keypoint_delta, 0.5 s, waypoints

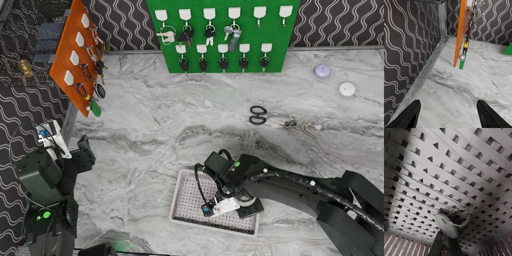R 52 851 189, 6 100 -2, -29 4 96, 8. L -380 651 308, -22 44 87, 97 0 24, 68. Camera 868, -10 89 45, 99 11 0

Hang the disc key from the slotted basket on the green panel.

R498419491451501542454491533 L500500500495500499504500501
